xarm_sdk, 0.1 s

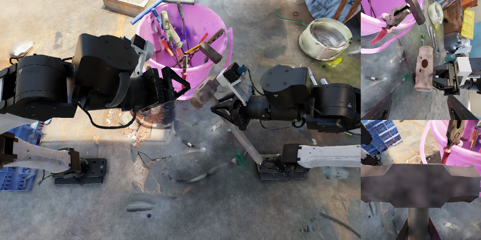R 121 -99 302, 32 73 -61, 81 -54 -23, 21. L 124 15 383, 34 -74 -58, -13 -65 75, 75. Camera -88 8 745, 36 -1 -93, -2 -100 0
right.set_servo_cartesian([120.9, -98.6, 301.6, -159.2, -49.3, 39.9])
right.set_gripper_position(192)
left.set_servo_cartesian([124.3, 15.4, 383.1, 128.0, -18.7, 11.0])
left.set_gripper_position(669)

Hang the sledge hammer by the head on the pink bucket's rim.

right.set_servo_cartesian([132.4, -84.2, 325.3, -155.4, -55.0, 35.2])
right.set_gripper_position(0)
left.set_servo_cartesian([128.2, 12.4, 394.7, 125.7, -19.6, 12.3])
left.set_gripper_position(677)
